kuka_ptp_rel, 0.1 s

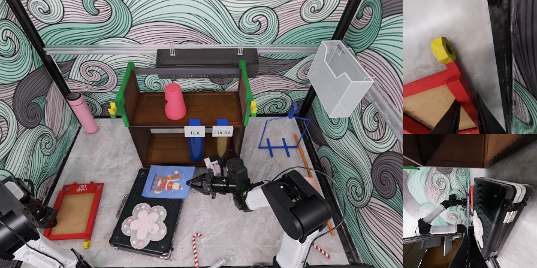R joints 28 102 34 48 -52 74, 285 -11 130, 17 96 -21, -3 -20 -98, 2. L joints 47 97 52 -44 -1 -115, 186 504 27, 1 1 -100, 32 95 2, 28. Camera -127 -54 880, 65 0 -76, -1 -100 -1

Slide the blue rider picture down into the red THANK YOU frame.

R: GRIP(0.0)
L: PTP_REL {A1 0.20, A2 0.03, A3 -0.05, A4 0.18, A5 0.33, A6 0.12}
L: GRIP(0.0)
